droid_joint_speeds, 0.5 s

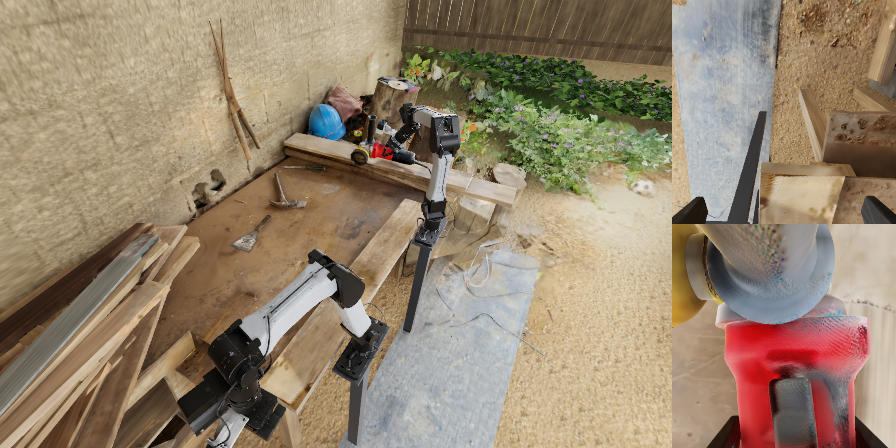R joints -46 94 83 -57 -28 -51, 319 -526 207, 58 8 -81, 17 -99 2, 62. L joints 76 108 100 -80 1 -19, 88 660 167, 1 3 -100, 100 8 2, 91. Camera -208 813 929, 40 -66 -63, -86 -51 0

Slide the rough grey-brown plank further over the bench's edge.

[0.28, -0.02, -0.02, -0.17, -0.09, -0.27, 0.77, 0.05, 0.00, 0.19, -0.08, -0.02, 0.03, 0.02]
